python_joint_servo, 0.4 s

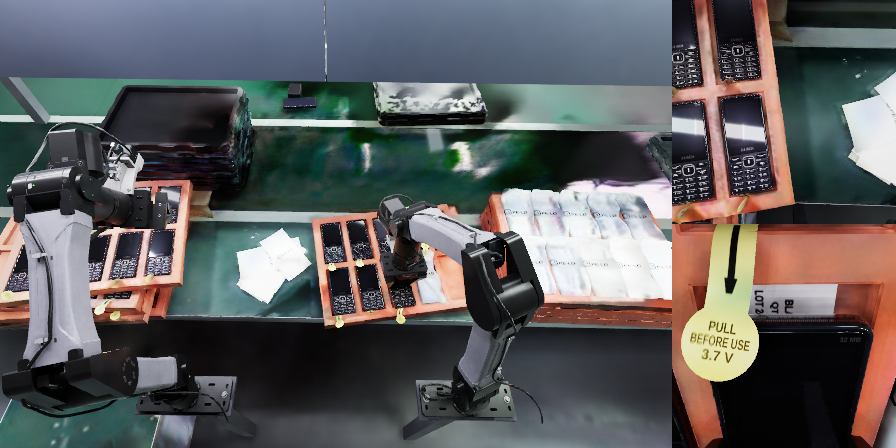R joints 24 104 70 -60 0 15, 272 -183 48, -8 -3 -100, 16 -99 2, 55. L joints 13 75 99 -84 6 11, 272 359 320, 50 2 -87, 2 -100 -1, 92. Camera -149 -22 903, 57 1 -82, 2 -100 0
right.servo_j([0.421, 1.813, 1.217, -1.048, 0.007, 0.265])
right.gripper.move(0.055)
left.servo_j([0.230, 1.316, 1.727, -1.461, 0.108, 0.185])
left.gripper.move(0.092)

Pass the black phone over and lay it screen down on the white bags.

right.servo_j([0.411, 1.644, 1.260, -1.224, -0.115, 0.277])
right.gripper.move(0.038)
left.servo_j([0.227, 1.312, 1.641, -1.435, 0.314, 0.097])
